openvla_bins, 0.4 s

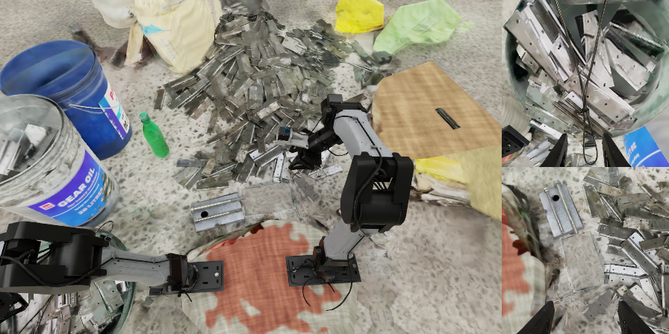R 131 -26 804, -54 39 75, 12 -84 52, 62. L -541 314 592, 2 51 86, -89 -38 24, 36. Camera 959, 0 -51 -86

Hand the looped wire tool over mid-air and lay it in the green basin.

done
